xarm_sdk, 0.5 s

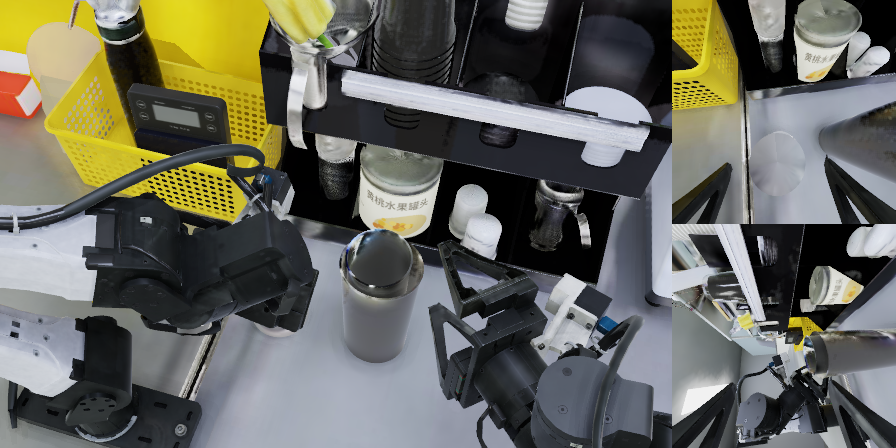R 128 -58 229, 75 66 -9, -9 -4 -100, 91. L 166 133 113, 65 -10 -75, -13 -99 2, 91. Camera -212 -52 770, 57 16 -81, 28 -96 0
right.set_servo_cartesian([127.8, -57.5, 228.9, -95.4, 1.8, -49.0])
right.set_gripper_position(843)
left.set_servo_cartesian([165.6, 132.5, 113.1, 178.8, -41.2, -6.9])
left.set_gripper_position(844)

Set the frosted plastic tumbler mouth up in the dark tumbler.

right.set_servo_cartesian([127.8, -57.6, 229.1, -95.3, 1.9, -49.0])
right.set_gripper_position(849)
left.set_servo_cartesian([176.0, 129.2, 91.4, 180.7, -39.4, -10.1])
left.set_gripper_position(846)
